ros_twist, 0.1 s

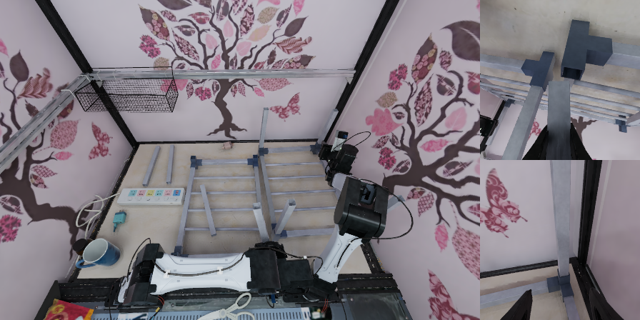R 545 -490 183, 98 -14 -17, -16 -99 -5, 58. L 109 -150 153, 60 -15 -79, -2 98 -20, 20. Camera -57 -61 798, 64 -1 -77, -2 -100 -1

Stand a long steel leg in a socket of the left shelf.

right_twist: {linear: {x: 0.000, y: 0.000, z: 0.000}, angular: {x: 0.00, y: 0.00, z: 0.00}}
right_gripper: {position: 0.058}
left_twist: {linear: {x: 0.000, y: 0.028, z: -0.012}, angular: {x: 0.02, y: 0.01, z: 0.01}}
left_gripper: {position: 0.000}
